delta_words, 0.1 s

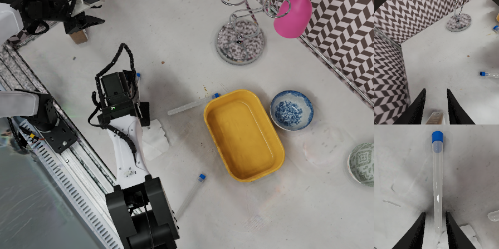R -149 885 257, -1 95 30, 100 0 3, 38. L -237 758 501, 70 64 32, 21 25 -95, 39. Camera 900, 0 97 25, 100 0 0

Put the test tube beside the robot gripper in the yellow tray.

R right 3 down 7 near 5 tipaway 0 close 38 L right 0 close 1
